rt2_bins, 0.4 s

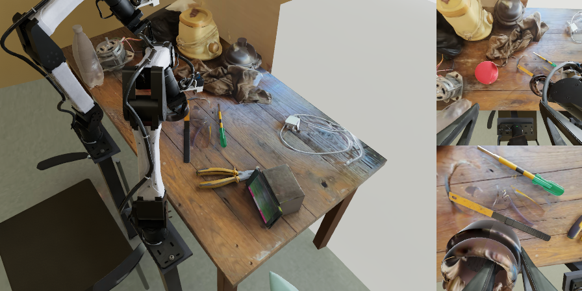R 277 85 108, 21 -7 -98, -13 -99 4, 32. L 277 279 314, 47 0 -88, 2 -100 1, 92. Camera -117 -688 891, 39 54 -75, 81 -59 0

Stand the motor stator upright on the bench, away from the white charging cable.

0 104 167 120 130 128 183 255 128 128 128 128 128 128 0
